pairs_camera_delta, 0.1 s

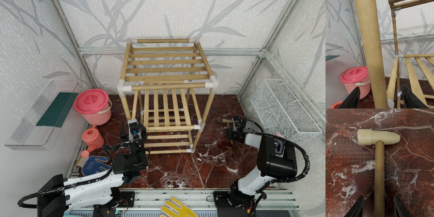R 450 164 988, 4 4 100, 100 8 -4, 43. L -140 61 645, -32 -82 47, 94 -20 28, 59. Camera 893, 1 -63 -78

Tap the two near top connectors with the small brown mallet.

R: position x=+1 y=+9 z=+13 rotation rx=+1.5 ry=+1.0 rz=-0.2 grip=-1 | L: position x=-2 y=-16 z=+2 rotation rx=+1.5 ry=+1.0 rz=-3.4 grip=-1
